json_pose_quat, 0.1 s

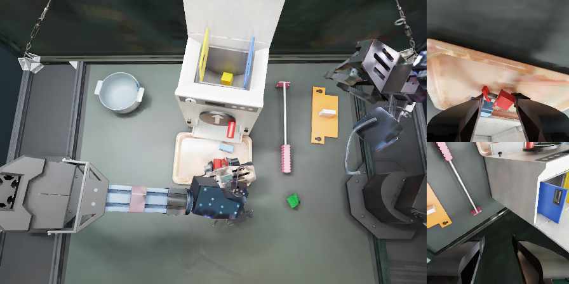R 212 -223 278, 37 41 -83, 26 81 52, 35. L 88 -8 18, 48 13 -87, -27 96 0, 37. Camera -5 0 703, 22 2 -98, 1 -100 -1
{"right": {"position": [0.212, -0.223, 0.278], "rotation": [0.151, 0.181, 0.939, 0.250], "gripper": 0.035}, "left": {"position": [0.088, -0.008, 0.018], "rotation": [0.257, -0.132, 0.957, 0.035], "gripper": 0.037}}

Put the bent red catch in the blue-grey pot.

{"right": {"gripper": 0.036}, "left": {"position": [0.088, -0.008, 0.020], "rotation": [0.259, -0.134, 0.956, 0.035], "gripper": 0.000}}
